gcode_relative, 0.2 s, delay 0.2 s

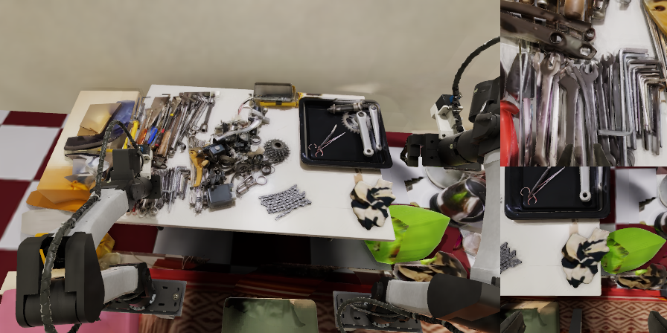R 275 -346 305, 45 1 -89, 0 -100 -1, 93. L 296 332 67, 56 3 -83, 6 -100 0, 16. Camera -122 21 842, 54 3 -84, 6 -100 1

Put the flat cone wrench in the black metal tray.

T2 G91 G1 X-0.5 Y2.0 Z-5.1 A0.2 B0.1 C0.0 S15.5
